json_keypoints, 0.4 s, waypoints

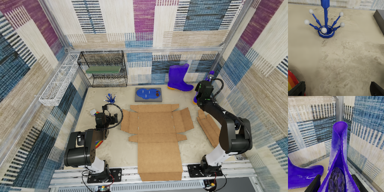R 498 -401 253, 82 -54 -19, -55 -84 -1, 43. L 390 311 59, 87 -7 -49, -3 -100 9, 93. Camera -104 67 878, 63 -2 -77, -4 -100 -1
{"right": {"points": [399.5, -336.8, 276.4, 515.4, -374.8, 253.4, 480.5, -427.8, 252.7]}, "left": {"points": [286.4, 319.8, 118.3, 388.7, 255.1, 64.3, 392.2, 367.1, 54.0]}}

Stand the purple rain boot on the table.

{"right": {"points": [400.8, -336.0, 256.0, 503.7, -391.9, 227.9, 492.8, -408.6, 228.2]}, "left": {"points": [286.4, 319.7, 118.4, 388.8, 255.0, 64.4, 392.3, 367.1, 54.1]}}
